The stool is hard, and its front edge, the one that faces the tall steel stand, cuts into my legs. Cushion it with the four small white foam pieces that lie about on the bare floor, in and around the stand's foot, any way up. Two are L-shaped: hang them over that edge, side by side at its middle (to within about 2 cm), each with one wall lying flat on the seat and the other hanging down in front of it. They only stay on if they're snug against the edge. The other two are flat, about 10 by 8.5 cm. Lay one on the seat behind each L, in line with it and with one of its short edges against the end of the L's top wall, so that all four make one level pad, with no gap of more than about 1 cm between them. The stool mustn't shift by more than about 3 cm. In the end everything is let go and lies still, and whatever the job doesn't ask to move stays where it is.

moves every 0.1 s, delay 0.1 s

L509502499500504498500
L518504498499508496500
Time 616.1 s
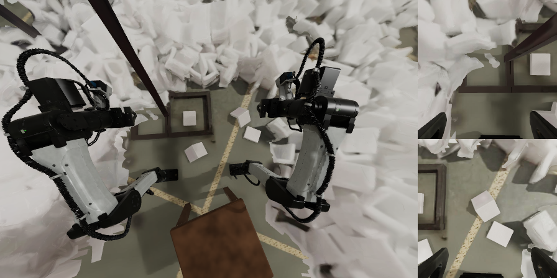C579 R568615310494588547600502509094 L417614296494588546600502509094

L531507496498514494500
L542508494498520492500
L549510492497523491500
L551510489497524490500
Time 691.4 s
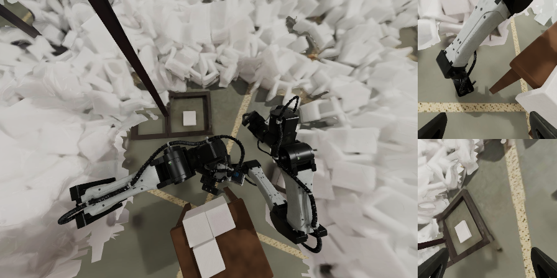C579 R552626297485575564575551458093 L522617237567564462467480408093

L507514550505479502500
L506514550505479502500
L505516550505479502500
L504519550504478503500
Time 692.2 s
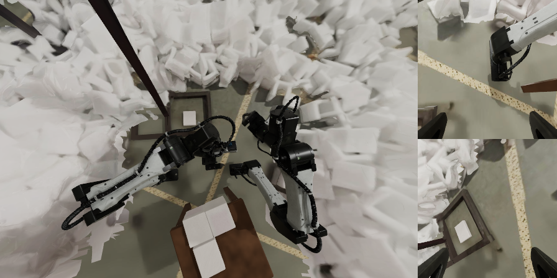C579 R552626297485575564575551458093 L519629261568573493508483402093

L497525552503478504500
L496526552503477504500
L494524551504477503500
L493523551504477503500
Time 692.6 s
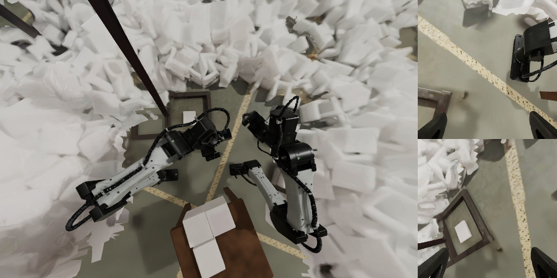C579 R552626297485575564575551458093 L515637272563578507529485405093

L491523552504476502500
L490523552505475502500
L488523551505475501500
L487522551506475501500
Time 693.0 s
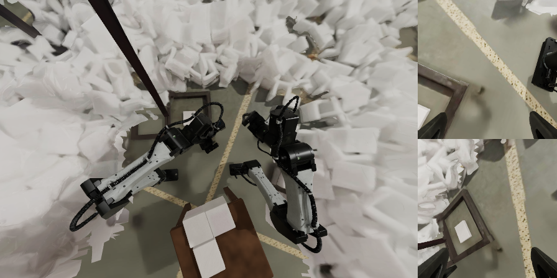C579 R552626297485575564575551458093 L510644283556580520549488414093

L485521552507474500500
L484520552508473499500
L483519552508473498500
L482518553509473497500
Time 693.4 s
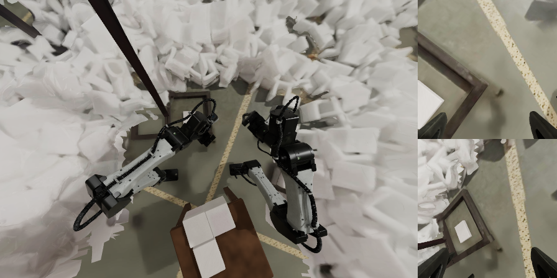C579 R552626297485575564575551458093 L504652293547581534568491427093

L481517553510472496500
L480517553511472496500
L479515553513472496500
L479513553514471495500
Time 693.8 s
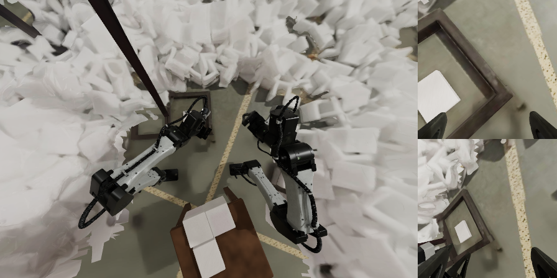C579 R552626297485575564575551458093 L497659304538579548583494445093

L477512553515471494500
L476511552515471494500
L473511551516471494500
L472511549517471494500
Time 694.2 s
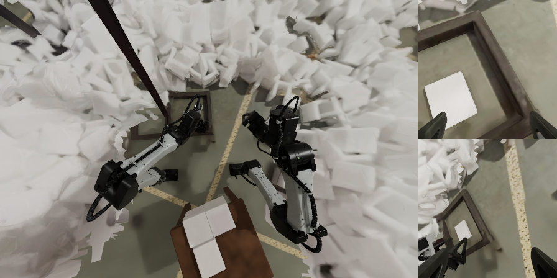C579 R552626297485575564575551458093 L490666314525574562594495467093

L471512544516473494500
L473511538515475494500
L477507533513479495500
L484501527511484496500
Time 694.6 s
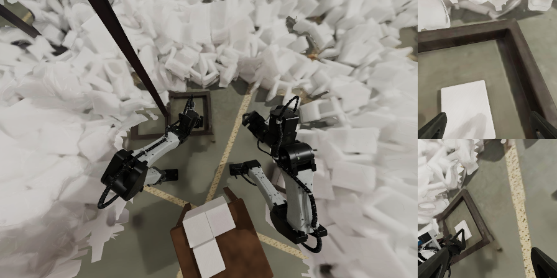C579 R552626297485575564575551458093 L482673322512568572599495488093

L488502522509487497500
L488505517507489499500
L488509514505491500500
L487511513504492500500
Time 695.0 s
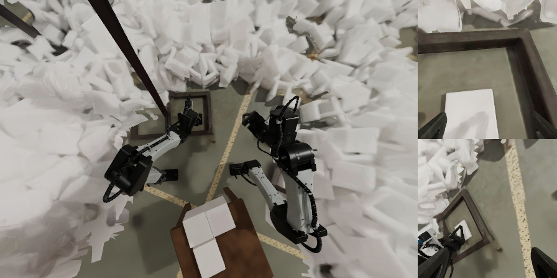C579 R552626297485575564575551458093 L480674325507565576600493496093

L488509513504492500500
L489508512504492500500
L489508512504492500500
L489509511504492501500
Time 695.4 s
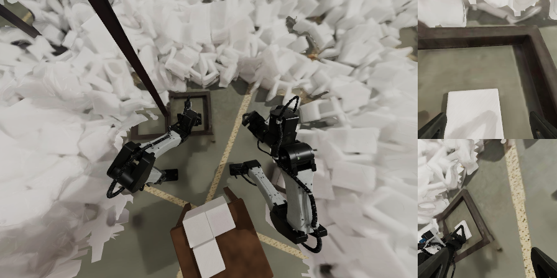C579 R552626297485575564575551458093 L478677326505566575600493500093

L490507511504493501500
L491505510504494501500
L492502510505495500500
L492502510504495500500
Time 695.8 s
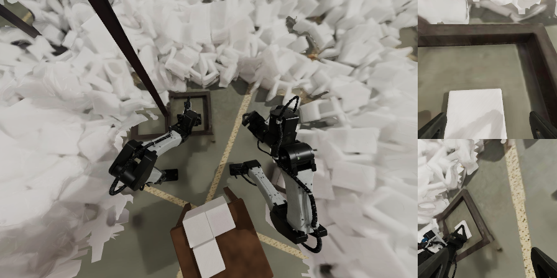C579 R552626297485575564575551458093 L477679326503566575600494501093

L492502510504495500500
L493501510504495500500
L494500509504496500500
L497499506503497500500
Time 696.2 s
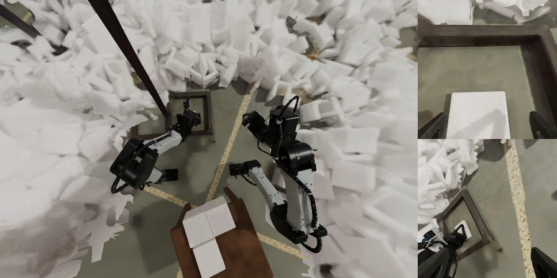C579 R552626297485575564575551458093 L476680327501564576600494504093

L498498504
L499499502
hold
hold
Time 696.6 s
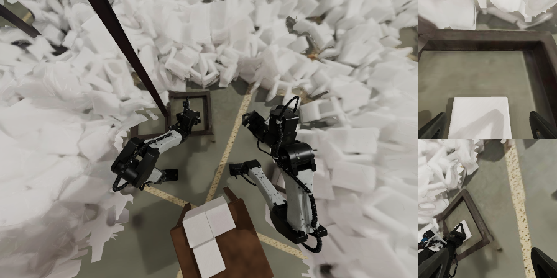C579 R552626297485575564575551458093 L475679329499562578600493506093

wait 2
L497509498497500501500
L494517496495499503500
L495515496496500502500
L497509497497500502500
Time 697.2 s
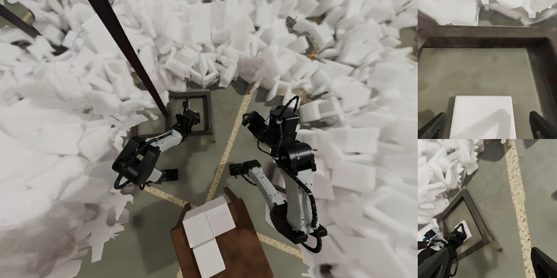C579 R552626297485575564575551458093 L474682329498564577600495507093

L499503497
L499502498
L499502498
L499502498
L498509496497500501500
L498515495496500502500
L498519494495501503500
L498518494495501503500
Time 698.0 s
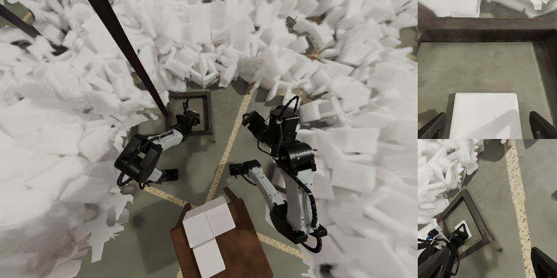C579 R552626297485575564575551458093 L474685328497566575600497507093

L499514495496501502500
L500513495496501502500
L500510495497501502495
L501507496498501501495
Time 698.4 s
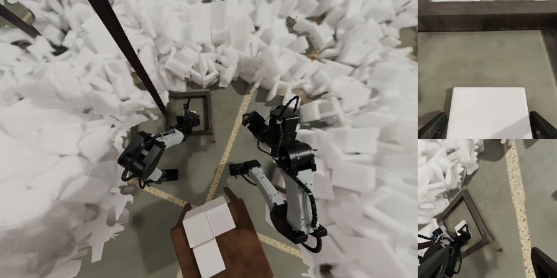C579 R552626297485575564575551458093 L473689327495569573600499507092

L501503497499501501495
L501502497499501501495
L501502497499501501495
L502503497499501501495
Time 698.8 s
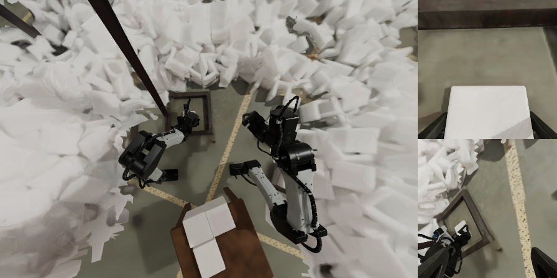C579 R552626297485575564575551458093 L473690327495569572600500507085

L501503498499501501495
L500502498499500500495
L499502498499500500495
L500502498499500500509
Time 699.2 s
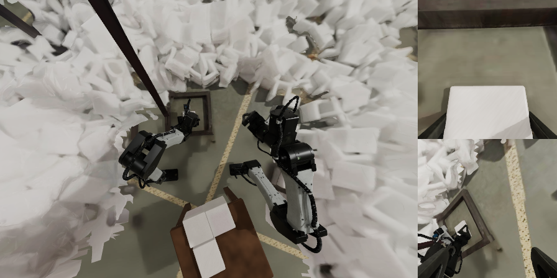C579 R552626297485575564575551458093 L473690327495569572600500507082

L500502498
L500500499
L500498500500500500500
L500498500
L500498500
L500498500
L500498500
L500498500
hold
L500488500503500498500
